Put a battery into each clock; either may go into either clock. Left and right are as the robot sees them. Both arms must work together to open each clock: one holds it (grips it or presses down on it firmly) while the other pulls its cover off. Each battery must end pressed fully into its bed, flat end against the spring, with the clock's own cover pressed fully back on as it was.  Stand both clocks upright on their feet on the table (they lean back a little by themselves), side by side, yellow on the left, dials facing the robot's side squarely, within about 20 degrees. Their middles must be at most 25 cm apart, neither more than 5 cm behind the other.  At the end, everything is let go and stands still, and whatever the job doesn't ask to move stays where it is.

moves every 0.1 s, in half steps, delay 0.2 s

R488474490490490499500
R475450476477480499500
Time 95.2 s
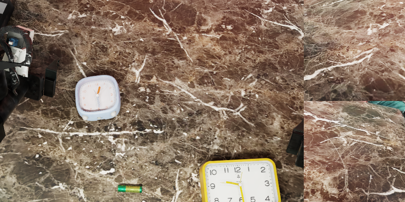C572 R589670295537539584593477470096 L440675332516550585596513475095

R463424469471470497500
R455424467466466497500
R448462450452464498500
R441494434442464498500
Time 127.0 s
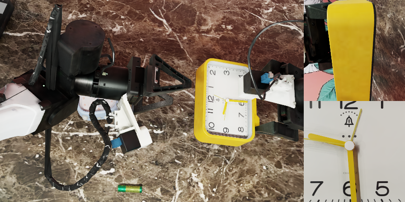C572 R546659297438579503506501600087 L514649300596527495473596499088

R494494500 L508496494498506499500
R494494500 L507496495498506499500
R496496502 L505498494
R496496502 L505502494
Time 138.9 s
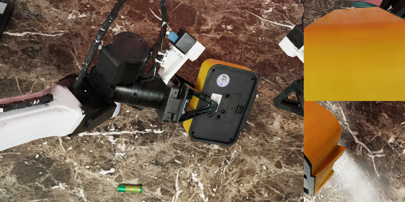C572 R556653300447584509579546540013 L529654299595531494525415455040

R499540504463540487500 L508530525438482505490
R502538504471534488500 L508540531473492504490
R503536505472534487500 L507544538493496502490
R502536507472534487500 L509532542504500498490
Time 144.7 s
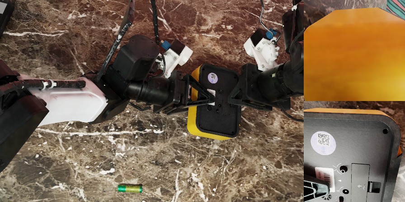C572 R540669305454589503588546493013 L531676306592538492538407497040

R512544502498500490500 L493516499496496505490
R512542502498500490500 L493516499496496505490
R511542499495500490500 L494516498496498507490
R511542499495500490500 L494518498496498507490
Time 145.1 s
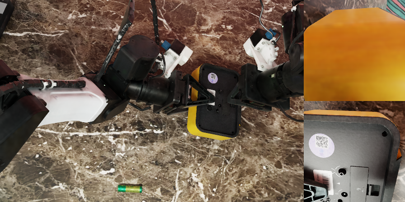C572 R540670306454589503588546493013 L531676306592538492538407497040

R511542499495500490500 L494516498498498506490
R511542499495500490500 L493516499496496505490
R511542499495500490500 L493516499496496505490
R511542499495500490500 L494516498498498506490
R508538499496500492500 L493514499498498506490
R506526500498500493500 L493514499498498506490
R502512501 L494514498498498506490
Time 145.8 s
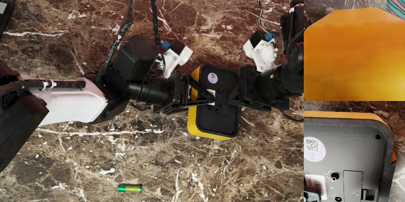C572 R541673305456590501590544492013 L531676306592538492538407497040

R500504503 L493514499498496506490
L493516499498496506490
L493514499498498506490
L494514498498498506490
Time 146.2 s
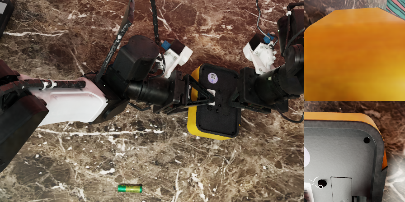C572 R541675305458591502590542492013 L531676306592538492538407497040

L494516498496498507490
L494514498498498506490
L493514499498498506490
L493516499498496506490
L493516499498496506490
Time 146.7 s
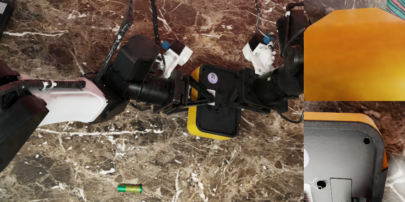C572 R541675305458591502590542493013 L531676306592538492538407497040

L494514498498498506490
R500504500 L493514499498498506490
R500510500 L493514499498498506490
R499510502 L493514499498498506490
R500514503 L494514498498498506490
R499516504 L494514498498498506490
R500518503 L494514498498498506490
R499514502 L494514498498498506490
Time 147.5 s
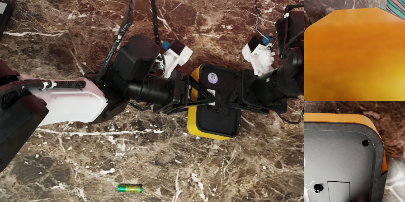C572 R541676306458591502590542493013 L531676306592538492538407497040

R500510500 L494514498498498506490
R500510500 L494514498498498506490
R500510500 L496514499498498506490
R500510500 L496514499496498505490
R500510500 L496514499496498505490
R500510500 L496514499498498506490
R500510500 L496514499498498506490
R500508497 L496514499496498505490
R500508497 L496514499496498505490
R500508497 L496514499496498505490
R500508497 L496514499496498505490
R500508497 L496514499498498506490
R500508497 L496514499498498506490
R500508497 L496514499496498505490
R500508497497500500487 L494514500496498505490
R500508497497500500487 L496514499496498505490
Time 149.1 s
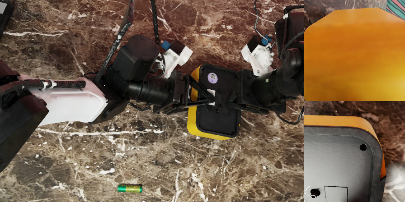C572 R541677306458591502590542493013 L531676306592538492538407497040

R504510498 L496512499
R501508498 L497508497
R501508498 L497508497
R501508498 L497508497
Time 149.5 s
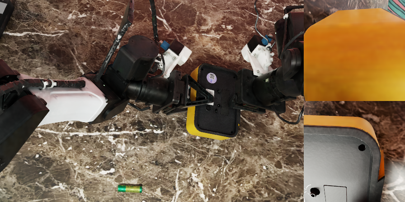C572 R541677306457590502590543492000 L530677307592538493538408497040

R501508498 L497510497
R501508498 L497510497
R501508498 L497510497
R501508498 L497508497
R501508498 L497508497
R501508498 L497510497
R501508498 L497510497
R501508498 L497510497
R504484498 L497508497
R508460499 L497508497
R511444499 L497508497
R514428499 L497510497
R513424498 L497510497
R508428496 L497508497
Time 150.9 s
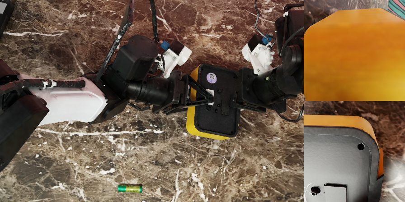C572 R541675306459591500591541491000 L530677307592538493538408497040

R534444494503498487500 L497508497
R558454497505496470500 L497510497
R577468499505496457500 L497510497
R587480500506496450500 L497510497
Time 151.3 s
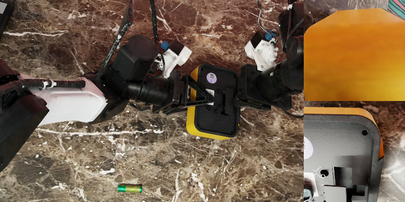C572 R545672305465594498593534491001 L530677307592538493538408497040

R588494498504496446500 L497510497
R588502498504496443500 L497508497
R584512497501496443500 L497508497
R575520498501496446500 L497508497
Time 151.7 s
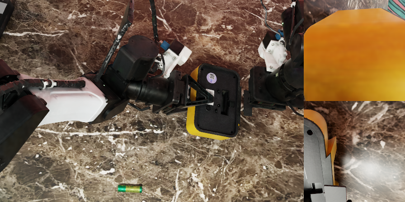C572 R555674305486599497599514493001 L530677307592538493538408497040

R560516501502498457500 L497508497
R541516504503498463500 L497508497
R530512507504498467500 L497510497
R525510508506500471500 L497510497
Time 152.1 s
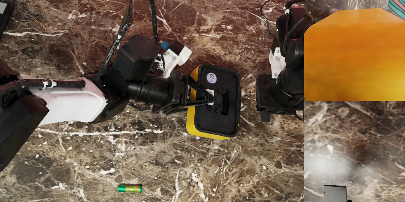C572 R564680303509599495599490495001 L530677307592538493538408497040

R520504507505500475500 L497508497
R519500508506502484500 L497508497
R515496510506502490500 L497508497
R512498508506502492500 L497508497
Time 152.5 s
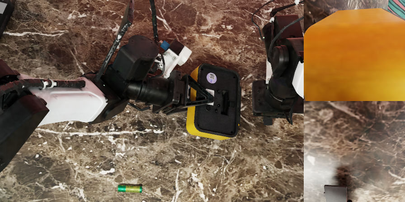C572 R565684303518598495598481496001 L530677307592538493538408497040

R510500506505502494500 L497508497
R509500505504502495500 L497508497
R508494506504502495500 L497510497
R508492506504502495500 L497510497
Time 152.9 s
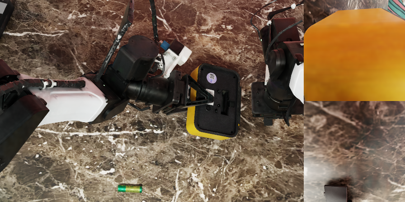C572 R566686303520598495598480496001 L530677307592538493538408497040

R506492505 L497510497
R507492504 L497508497
R507492504 L497508497
R507492504 L497508497
R506492502 L497508497
R506492502 L497510497
R506492502 L497510497
R506492502 L497508497
R506492502 L497508497
R506492502 L497508497
R506492502 L497510497
R504492501 L497510497
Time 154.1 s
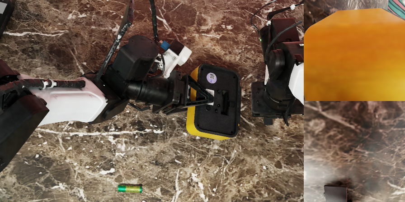C572 R566686304521598496598479495001 L530677307592539493538408497040

R504492501 L497508497
R503492500 L497508497
R500492500 L497510497
R500494500 L497508497
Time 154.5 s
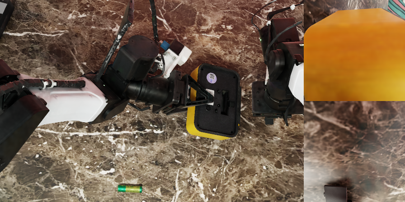C572 R567686304522598497597478495001 L530677307592539493538408497040

R500494500 L497508497
R500494500 L497508497
R500494500 L497508497
R500492500 L497508497
R500492500 L497510497
R500494500 L497508497
R500494500 L497508497
R500494500502500501514 L497508497
R500492500502500501512 L497508497
R500492500502500501509 L497508497
R499492502 L497510497
R499492502 L497510497
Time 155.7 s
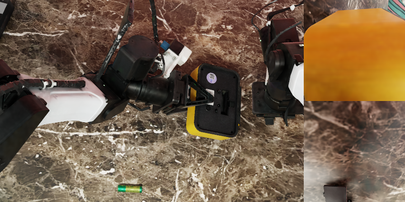C572 R567686304522597496597478495012 L530677307592539493538408497040

R499492502 L497508497
R496456499502490504522 L497508497
R491420498500478506522 L497510497
R477398491501466511512 L497510497
R461380490504456514500 L497508497
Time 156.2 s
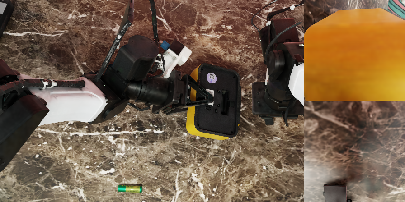C572 R567684302522597495598478499034 L530677307592539493538408497040

R443382481504448517500 L497508497
R432394471503444518500 L497508497
R426414463500444518500 L497508497
R424426459500444518500 L497508497
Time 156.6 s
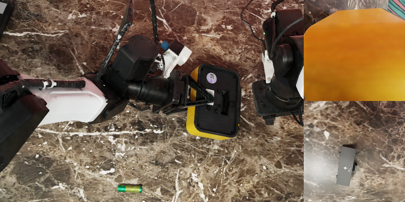C572 R561671300518598500597482518034 L530677307592539493538408497040

R419440453499446517500 L497510497
R416454447499446517500 L497508497
R413466445497446516500 L497508497
R413474445499446517500 L497508497
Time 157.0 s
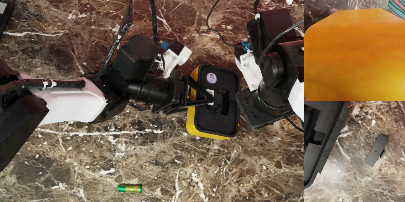C572 R548663294511599504588488545034 L530677307592539493538408497040

R413478448499446517500 L497508497
R415480449500446518500 L497508497
R413480455504446520500 L497508497
R413480455504448520500 L497508497
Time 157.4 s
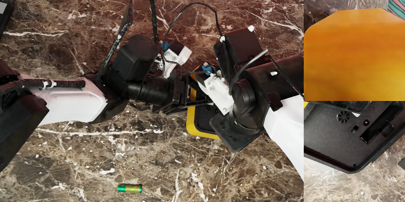C572 R537662286506600503576493565034 L530677307592539493538408497040

R410480455505448522500 L497508497
R410482458505448522500 L497508497
R408486456505448522500 L497508497
R408490456503446521500 L497508497
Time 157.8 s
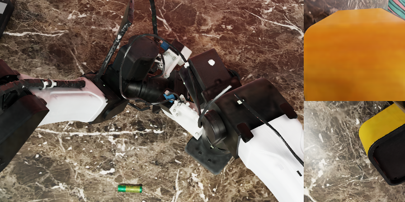C572 R525662278500600504557497582034 L530677307592539493538408497040

R411498456505446522500 L497508497
R414502459505448522500 L497510497
R438498471504462520500 L497508497
R442498479504466520500 L497508497
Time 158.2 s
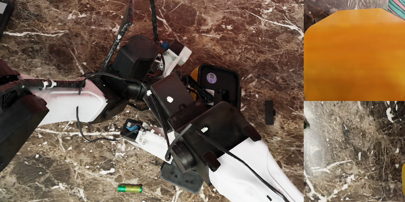C572 R513665270494600502534500594034 L530677307592539493538408497040

R447502482504468520500 L497508497
R447506479503468518500 L497508497
R456502481501474517500 L497508497
R459500486501478517500 L497508497
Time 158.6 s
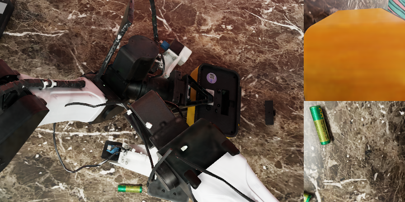C572 R506668266489599502519500598034 L530677307592539493538408497040

R463502487500480516500 L497508497
R465504486500480513500 L497508497
R468502486500480513500 L497508497
R469504487498482512500 L497508497
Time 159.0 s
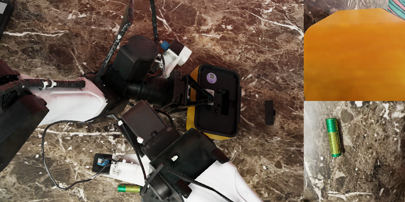C572 R502669265486599503511499599034 L530677307592539493538408497040

R472506487498484512500 L497508497
R472508487497484510500 L497508497
R475508486497486510500 L497508497
R478504489495488509500 L497508497
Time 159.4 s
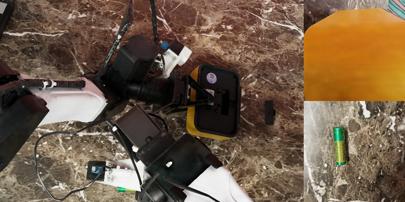C572 R500670264484599503506498600034 L530677307592539493538408497040

R482502490495490509500 L497508497
R484500491495492509500 L497510497
R484500491496494507500 L497508497
R485500493496494507500 L497508497
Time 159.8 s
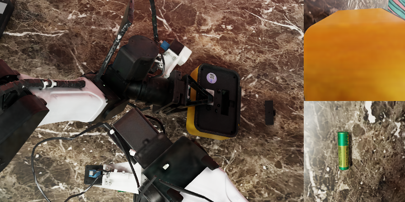C572 R499671264483599502504498600034 L530677307592539493538408497040

R487500491495494506500 L497508497
R487500491495494506500 L497508497
R487500491495494506500 L497508497
R487498491495494506500 L497508497
R487498491495494506500 L497510497
R487498491495494506500 L497508497
R487498491495494506500 L497508497
R487498491495494506500 L497508497
R488498492496494507500 L497508497
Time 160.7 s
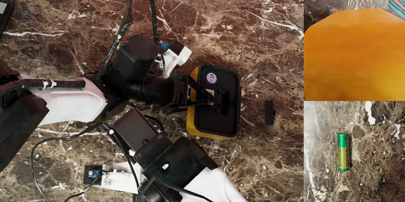C572 R499671264483599502503499600034 L530677307592539493538408497040

R491496495498496506500 L497508497
R494496498 L497508497
R497496500 L497508497
R497496500 L497508497
